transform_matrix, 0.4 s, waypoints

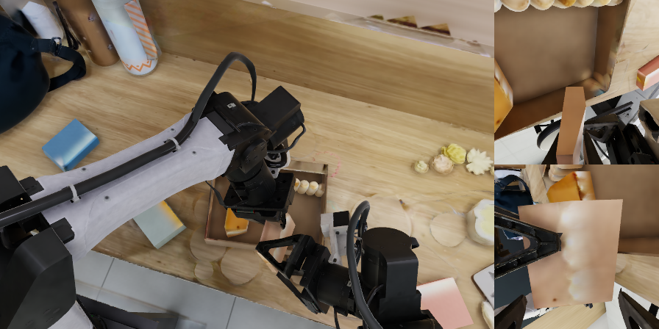R 197 -24 106, 14 85 -51, -20 -48 -86, 90. L 260 -7 107, -21 -44 -87, 10 -90 43, 17. Camera 110 -4 704, 36 11 -93, 29 -96 0
right matrix: 0.970 -0.200 0.135 0.197 -0.217 -0.476 0.852 -0.024 -0.106 -0.856 -0.505 0.106; gripper: 0.090
left matrix: 0.973 0.097 -0.208 0.260 -0.006 -0.896 -0.445 -0.007 -0.229 0.434 -0.871 0.107; gripper: 0.017

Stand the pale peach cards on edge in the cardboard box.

right matrix: 0.970 -0.147 0.195 0.204 -0.241 -0.443 0.863 -0.048 -0.040 -0.884 -0.465 0.146
left matrix: 0.983 0.073 -0.169 0.257 -0.008 -0.902 -0.432 -0.004 -0.184 0.426 -0.886 0.119; gripper: 0.000
